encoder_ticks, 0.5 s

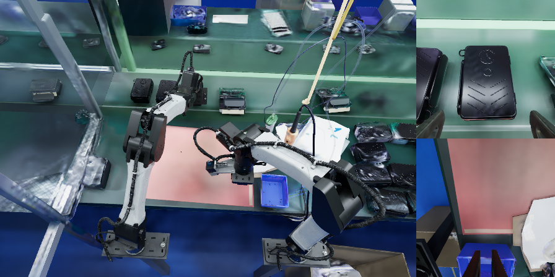R joints 43 92 71 -70 0 -45, 202 -74 104, -1 -1 -100, 100 -3 -1, 12. L joints -16 133 103 -12 -11 -11, 605 123 81, 76 -2 -65, -1 -100 2, 93. Camera -164 23 891, 56 2 -83, 5 -100 1
2532,3090,2852,1255,2047,1532,12,1871,3556,3216,1916,1927,1927,93

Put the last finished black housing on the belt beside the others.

2532,3090,2852,1255,2047,1532,12,1863,3519,3203,1883,1913,1920,94
